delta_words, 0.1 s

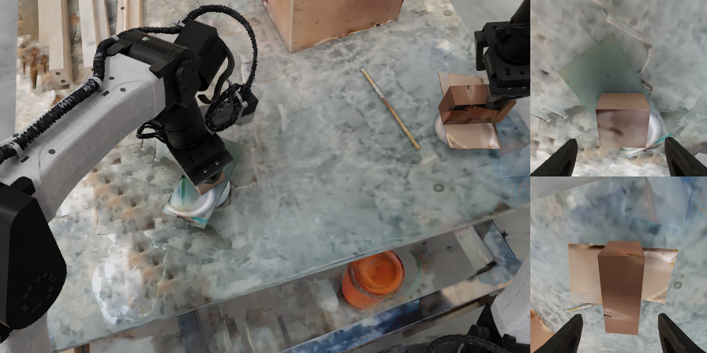R 354 569 450, 3 100 8, 3 8 -100, 70. L -115 609 337, 4 100 7, 59 3 -80, 78. Camera 718, -1 89 45, 100 2 0

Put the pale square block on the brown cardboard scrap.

R left 2 up 46 near 4 tipaway 7 tipright 1 open 1 L left 2 up 53 near 1 tipaway 7 tipright 3 open 1
